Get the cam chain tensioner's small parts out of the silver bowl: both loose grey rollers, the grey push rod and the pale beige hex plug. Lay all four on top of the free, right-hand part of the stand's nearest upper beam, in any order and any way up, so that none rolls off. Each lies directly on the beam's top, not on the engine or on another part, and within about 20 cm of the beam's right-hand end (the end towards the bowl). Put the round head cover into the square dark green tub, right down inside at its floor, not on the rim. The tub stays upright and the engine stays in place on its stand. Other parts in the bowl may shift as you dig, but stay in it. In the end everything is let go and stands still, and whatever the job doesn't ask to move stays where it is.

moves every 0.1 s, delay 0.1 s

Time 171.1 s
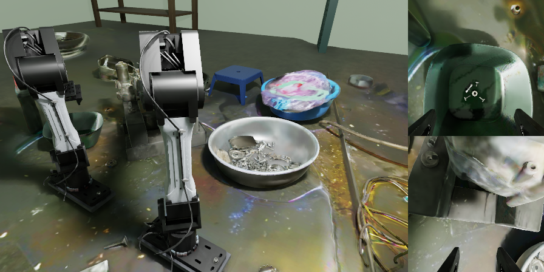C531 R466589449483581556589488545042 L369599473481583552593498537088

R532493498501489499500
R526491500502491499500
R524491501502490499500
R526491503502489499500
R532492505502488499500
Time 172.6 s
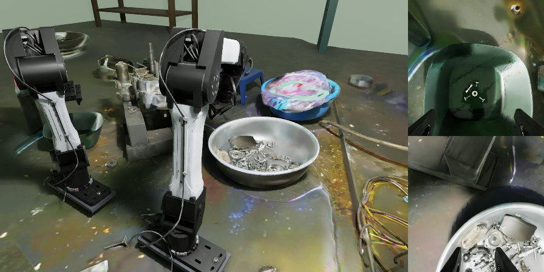C531 R509597446480589541579490560038 L369599473481583552593498537088

R527506508501490499500
R533508510501490499500
R527506508501492500500
R527509507501492500500
R527509508501491499500
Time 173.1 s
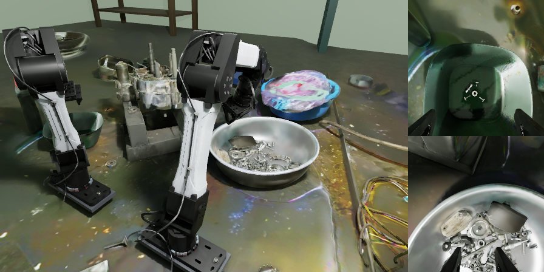C531 R523602447480591537575490565038 L369599473481583552593498537088

R534512510500491499500
R528510508500492500500
R526514507500492499500
R525518506499491499500
R530522509498491498500
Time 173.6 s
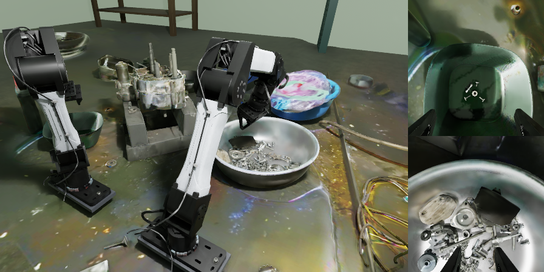C531 R534608449479592533571491570038 L369599473481583552593498537088

R525518507499493499500
R519524504497495500500
R512525503496495502500
R511526507496496502500
R509521505497497502500
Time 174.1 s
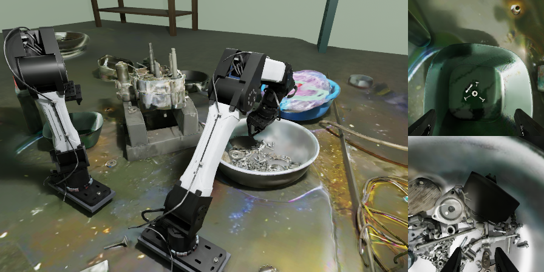C531 R542618452478593528567494574038 L369599473481583552593498537088

R505518502497498502500
R503513502
R503513503499498501500
R502514504499498501500
R503514505499498501500
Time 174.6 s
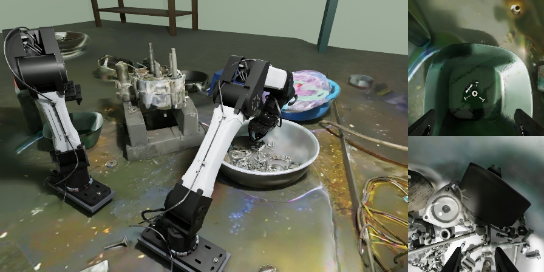C531 R543625452475594523567499575038 L369599473481583552593498537088

R503512505
R502510506500499501500
R502510506
R502510506500499501500
R502508506
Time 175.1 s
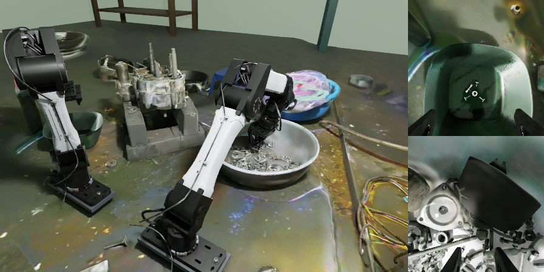C531 R544629452474594521566501575038 L369599473481583552593498537088

R502505506
R502502505
R502502504
R502502504
R502502504
R502502504
R502502505
R501502504
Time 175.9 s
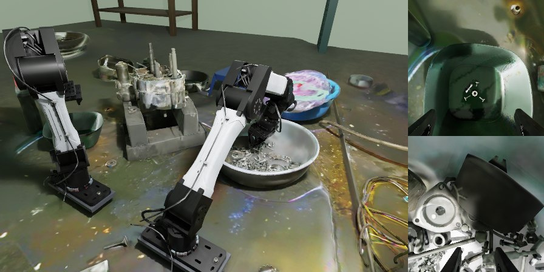C531 R544630452474594521566502575038 L369599473481583552593498537088

R500502503
R500502503
R500502503
R500502502
R500502502
R500502502
R500502502
R500502502
R500502503
R500501503
R500500502
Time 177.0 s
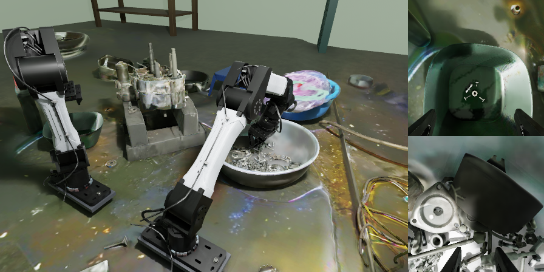C531 R544630453474594521566502575038 L369599473481583552593498537088

hold
hold
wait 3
R499502502500505500495
R498505503500510500495
R498506502500512500495
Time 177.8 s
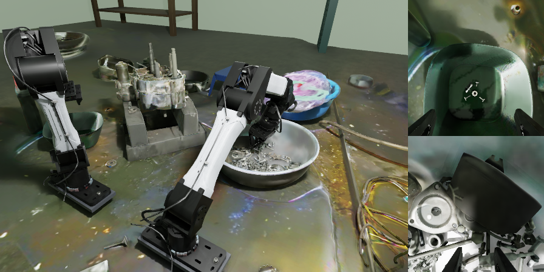C531 R545631453474594522567501574035 L369599473481583552593498537088

R498505501500515500494
R499500504502517499495
R501493506503514498500
R503491505503510497500
R504492505502507497500
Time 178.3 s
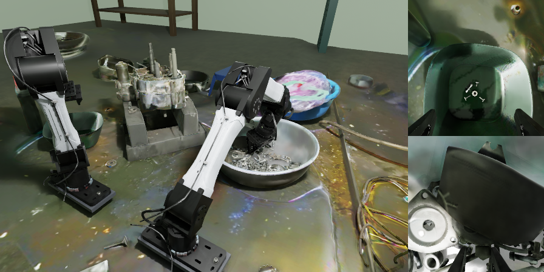C531 R543637453475594523577505564028 L369599473481583552593498537088

R503495503502505497500
R503497502502504497500
R503499502502503497500
R500500500500500500500
R500500500
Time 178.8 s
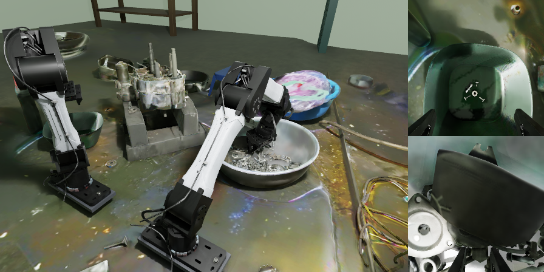C531 R543637453476594525579504561028 L369599473481583552593498537088

hold
hold
hold
hold
R500501500500500500495
R500502500500500500495
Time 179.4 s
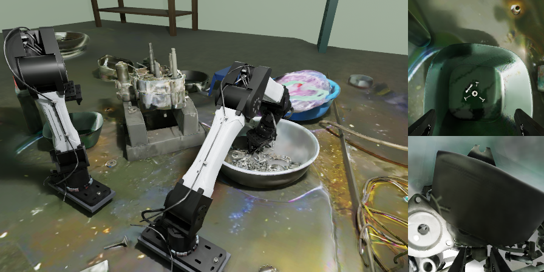C531 R543637454476594525579504561027 L369599473481583552593498537088

R500502500500500500492
R500502500500500500492
R500502500500500500492
R500502500500500500492
R500502500500500500495
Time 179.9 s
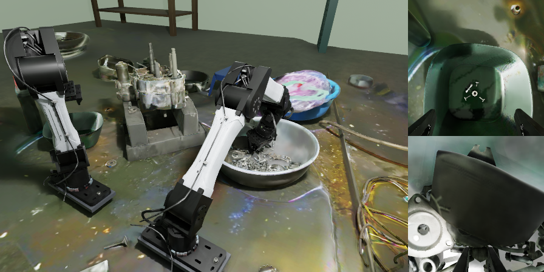C531 R543637454476594525579504561021 L369599473481583552593498537088

R500502500500500500506
R500501500500500500514
hold
R500501500500500500496
R500500500501500499492
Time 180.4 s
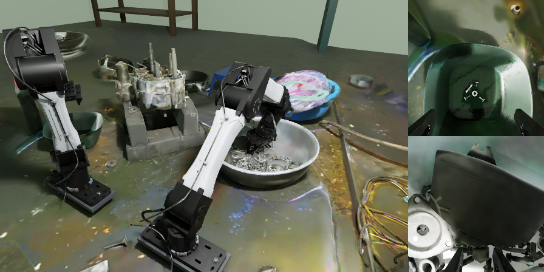C531 R543637454476594525579504561031 L369599473481583552593498537088

R500500500501500499495
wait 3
R499497498
R499494498
R499494498
R500494499
R501494500
R503495501
R503495501
R502495501
R502495501
R502495501
R502495501
R502495501
R501495501
R501495501
R501495501
R502495501
R501495501
R501495501
R501495501
R501495501
R501495501
R501495501
R501496501
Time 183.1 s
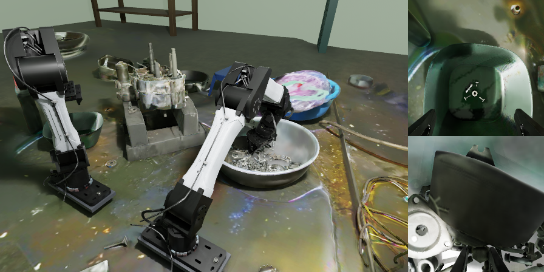C531 R544637454476594525579504562024 L369599473481583552593498537088

R501496500
R500497500
R500498499
R500498499
R500498499
R500498499
R500498499
R500498499
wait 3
R500498500500500500495
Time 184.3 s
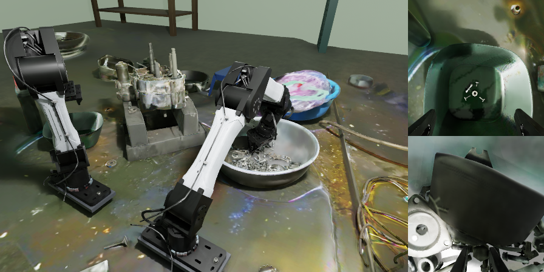C531 R544637454476594525579503562024 L369599473481583552593498537088

R500498500500500500495
R500499500500500500492
R500499500500500500492
R500500500500500500493
R500499500500500500493
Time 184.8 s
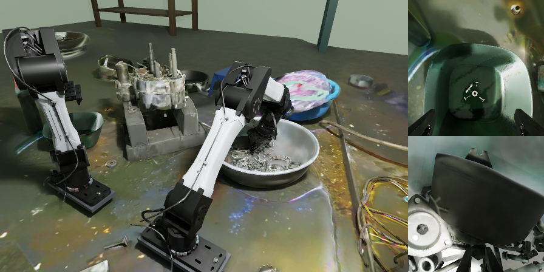C531 R544636454476594525579503562016 L369599473481583552593498537088

R500499500500500500495
R500500500500500500495
R500500500500500500506
hold
hold
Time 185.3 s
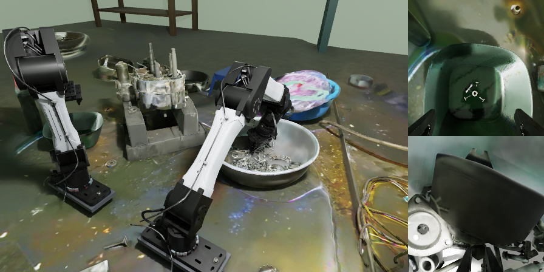C531 R544636454476594525579504562016 L369599473481583552593498537088

hold
R500493499
R501486498
R501473496
R501462495
R501467496
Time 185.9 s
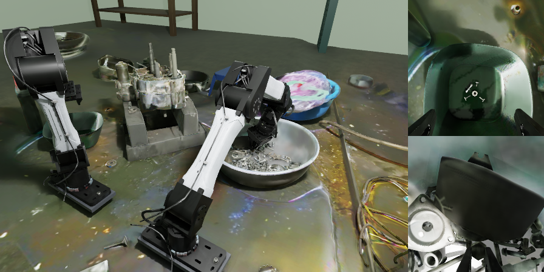C531 R543634454475594524578505562016 L369599473481583552593498537088

R501474496
R501484496
R501490496
R501492497
R502491498
